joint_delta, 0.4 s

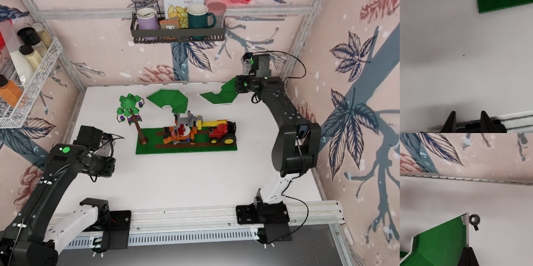R joints 4 97 86 -29 -8 0, 486 -252 248, 74 19 -64, 16 -98 -10, 2. L joints -10 49 45 -71 0 1, 157 274 141, 26 -5 -97, -18 -98 0, 27. Camera -193 -48 893, 55 -3 -83, -4 -100 0

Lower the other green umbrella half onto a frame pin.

R647439571326638608498 L500500500500500500501
